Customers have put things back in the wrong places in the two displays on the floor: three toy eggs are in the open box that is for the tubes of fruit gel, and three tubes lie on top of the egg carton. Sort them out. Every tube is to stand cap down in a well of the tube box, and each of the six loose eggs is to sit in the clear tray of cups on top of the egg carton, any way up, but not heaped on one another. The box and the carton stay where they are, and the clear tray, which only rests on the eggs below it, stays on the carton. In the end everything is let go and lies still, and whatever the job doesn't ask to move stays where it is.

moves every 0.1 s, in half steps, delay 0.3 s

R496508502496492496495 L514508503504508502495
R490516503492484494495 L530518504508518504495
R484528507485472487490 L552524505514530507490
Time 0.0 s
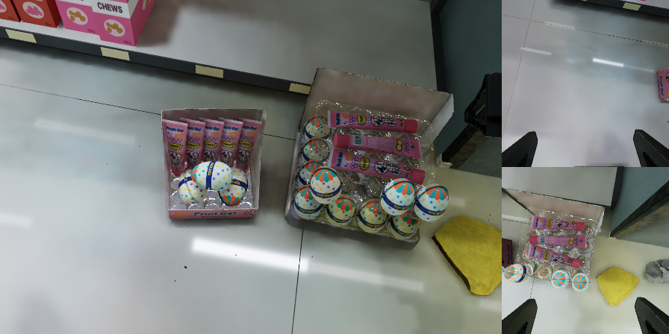C559 R588601334499588547600500502092 L411601324498588548600500504092

R477538509481460485490 L568522504519540509490
R475540511479454481490 L576524503521546511490
R475538509481452479490 L578528503521550511490
R475538509481450479490 L578532503521550511490
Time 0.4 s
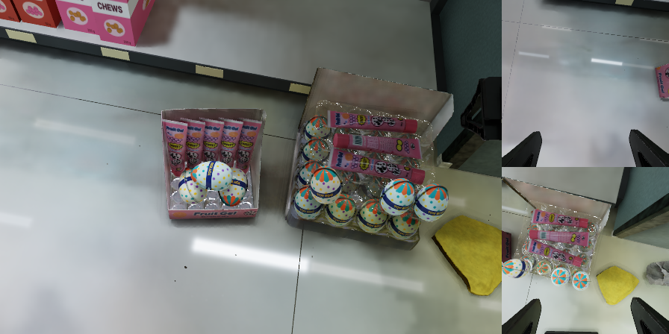C559 R586603334497590543600499510082 L416606326501587550600502496082

R477538509481450479490 L578532503521550511492
R477540509479450479490 L578530503519550509500
R475538511479450479490 L578530503519550509500
R475538511481450479490 L578530503521552511500
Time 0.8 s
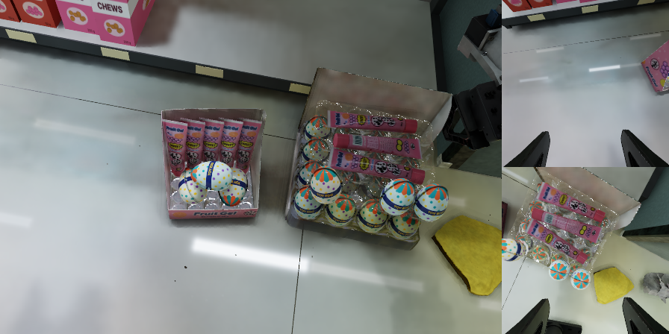C559 R582611336496596529593493536066 L429614327511580558595510469066

R477534513483452479490 L580530503521552511500
R477532513483452479490 L578528501521552511500
R477534513483450479491 L578530501521552509500
R477532517483450479494 L578530501521552509500
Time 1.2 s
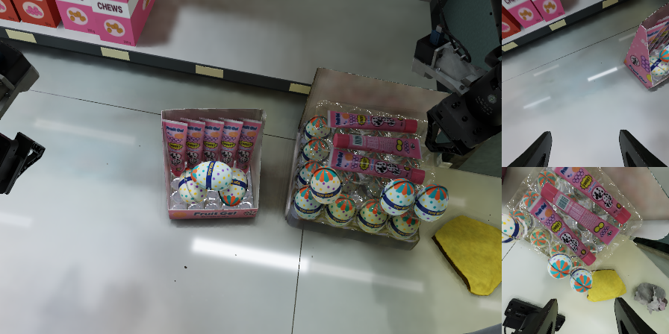C559 R577619337499599516580491559050 L442621329522575562583518447065

R477532517483450479500 L580530499521552509500
R475530518485450479500 L580530499521552511500
R475530518485450479500 L580534501519552511500
R475528520485450479500 L580540501519554511500
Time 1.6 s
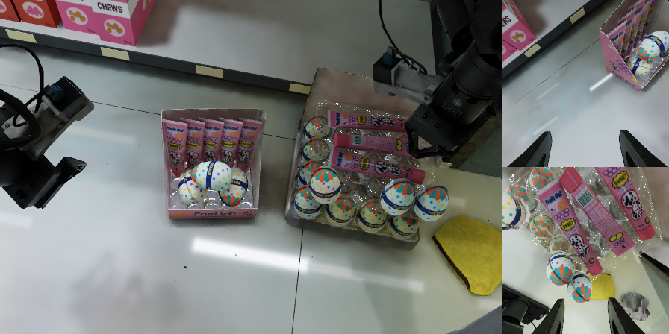C559 R573625338505600506565492576041 L452627330533571562569527433065

R475530520485452481500 L580540499519554511500
R479524519487458483500 L580540497519554511500
R483518517491464485500 L582538497519554511500
R491504513496476492500 L580538497519554511500
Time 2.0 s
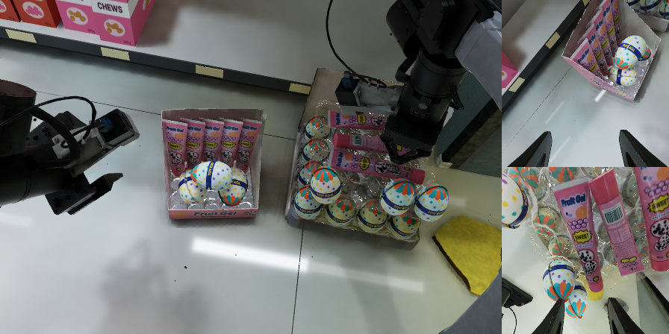C559 R569632340515599498544496590041 L464633332545566560549538421065

R495496512500486494500 L576536495519552511500
R497492510502492498500 L557524493515540509500
R497492510502494498500 L549518493514536507500
R496494508502494498500 L544514495514532505500
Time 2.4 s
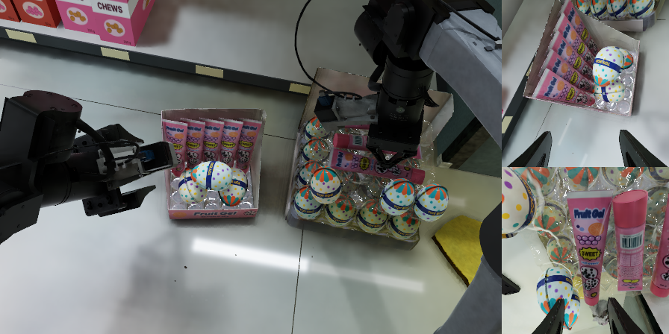C559 R566637341521597494529500596041 L478642333557564552523548416065

R496494508 L544514495512532503500
R496496506 L540510494512528503500
R498498504 L534504496510524501500
L532500496510520499500
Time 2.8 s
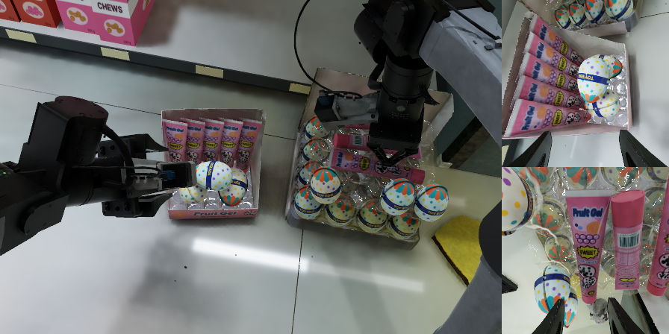C559 R566636342522597494527499596041 L483645333561564547510553416065

L530498498508518498500
L530498496508518498500
L530498498508518500500
L530494500508518498500
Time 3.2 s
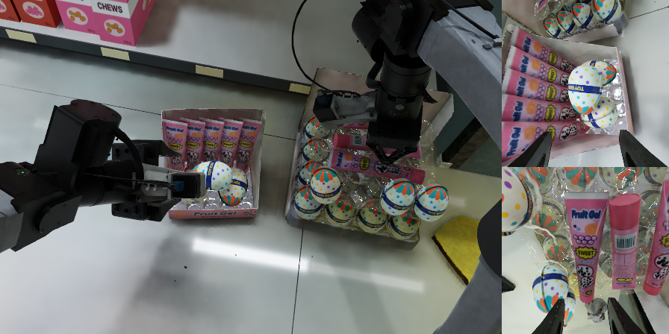C559 R566636342523597495526499597041 L487648333564563543501556417065

L526488502508514496500
L522480503508512495500
L520476503508510495500
L518478503506508494500
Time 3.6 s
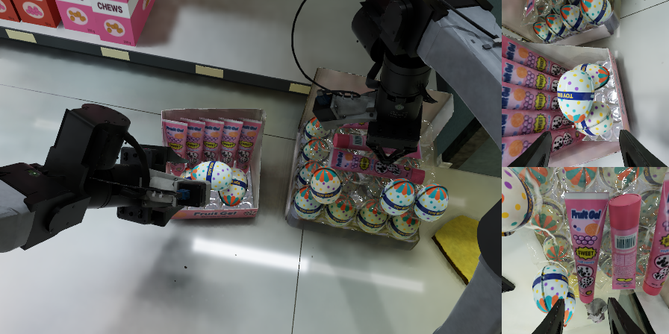C559 R566636342523597495526499597041 L488651332565565540496556417065

L518478503506508494500
L518478503506506494500
L516480505506506496500
L512482505504504496500
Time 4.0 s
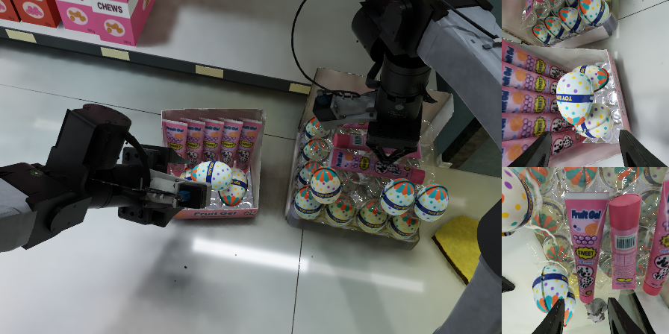C559 R566636342523597495526499597041 L489651332566564540495556418065

L508486506
L504492504
L502496502
hold
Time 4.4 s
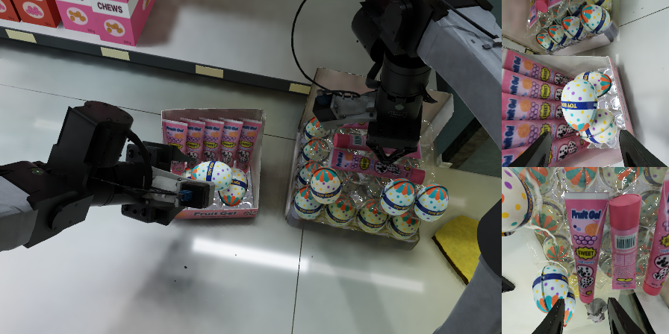C559 R566636342523597495526499597041 L491649332568562539494558419065

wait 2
R504518500 L517506511502500500500
R506536500 L537514522502502498500
R510560495 L550526527
R515570489496500498500 L550536527
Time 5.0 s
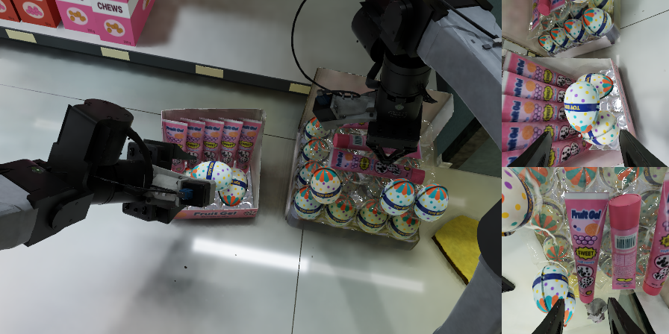C559 R566636342523597495526499597041 L492648333569561539494559419065

R515560487 L535534522
R515546487 L517530521496492502500
R513524489 L503526518498492502500
R513512489 L499526516498492502500
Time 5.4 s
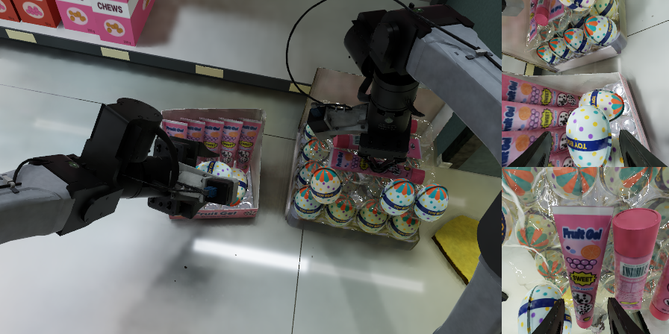C559 R566646343523597495525499597041 L502653337571560537490561421065

R510504493 L497520510498494502500
R510502493 L494514508496494502500
R510502493 L494506506498494502500
R510502493 L494504506498494502500
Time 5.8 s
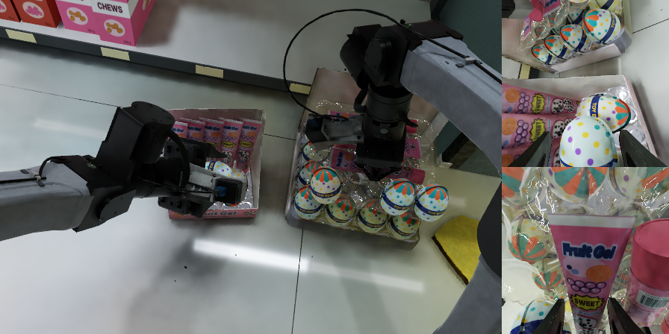C559 R566649342523597495525499597041 L503656339571560538491561421065

R510502493 L494504506498494502500
R510500493 L494504506498494502500
R508500495498500498495 L494504506498494502495
R506500498500500498495 L494504504498494500495
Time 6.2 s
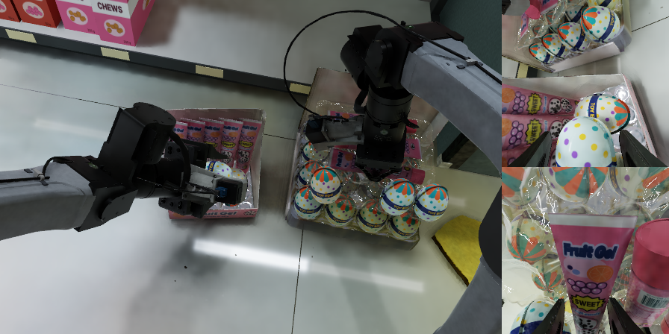C559 R566649342523597496524499597041 L503657339571560538491560421065

R504500498500500498490 L496504502498496500490
R502500498500500500490 L496504500498498500490
R500500500500500500490 L498504500498500500490
R500500500500500500490 L498504500500500500490
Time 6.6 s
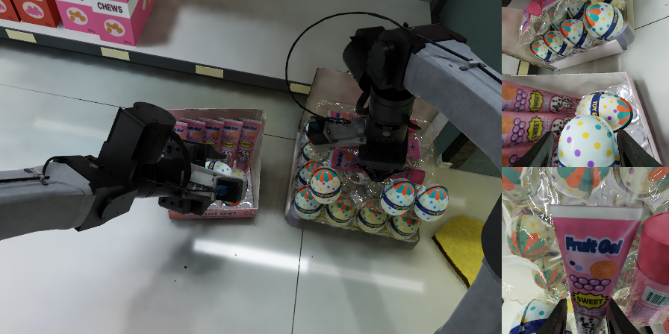C559 R567649341523597495524499597033 L503657340570560539493560420057

R500500500500500500495 L498504498500500500490
R498500500500500500495 L498502498500500500490
R498500500500500500495 L498504498500500500495
R498500500500500500505 L498502498500500500495
